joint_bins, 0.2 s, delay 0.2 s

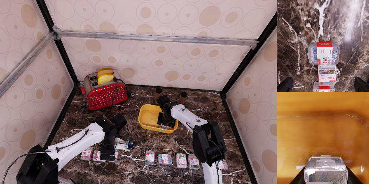R joints 26 128 99 -52 6 34, 424 -119 21, 18 -3 -98, -15 -99 0, 49. L joints -34 87 62 -66 -1 57, 209 171 93, -2 2 -100, -100 -1 2, 93. Camera -44 24 859, 65 4 -76, 8 -100 2

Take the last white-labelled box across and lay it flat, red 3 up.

127 125 144 112 122 128 12 128 128 128 128 128 128 255
